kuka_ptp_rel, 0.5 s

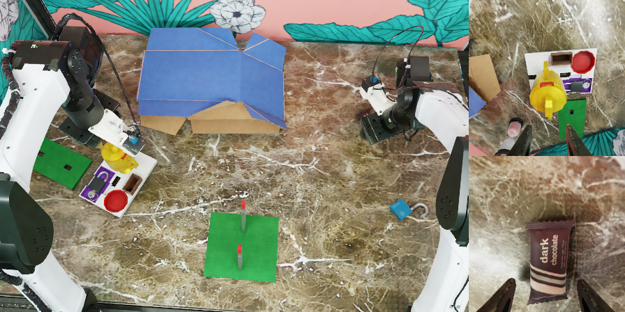R joints 0 126 91 -41 -6 -25, 470 -287 19, 24 12 -96, 43 -90 0, 60. L joints -1 106 98 -81 0 117, 346 300 167, 0 -1 -100, -88 47 -1, 35. Camera -3 3 873, 41 5 -91, 6 -100 -2

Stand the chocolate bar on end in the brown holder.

R: PTP_REL {A1 -0.02, A2 -0.41, A3 -0.36, A4 0.13, A5 -0.12, A6 -0.10}
R: GRIP(20.0)
L: PTP_REL {A1 -0.75, A2 1.26, A3 1.87, A4 -2.35, A5 5.65, A6 -1.66}
L: GRIP(59.5)
